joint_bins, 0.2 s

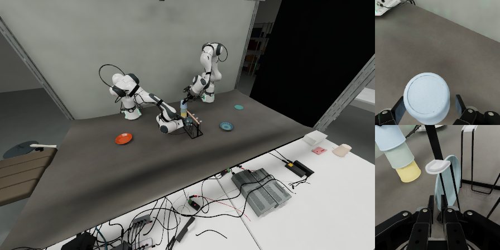R joints 3 54 31 -94 42 113 -116, 420 -40 87, -62 67 -41, 78 57 -25, 13. L joints -36 4 -15 -136 -48 126 126, 199 67 178, -50 -36 -79, -60 80 1, 78. Camera 1357 -377 828, -73 30 -62, 39 92 0

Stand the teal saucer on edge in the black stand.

124 126 125 131 126 120 129 37 131 119 134 131 135 114 123 226
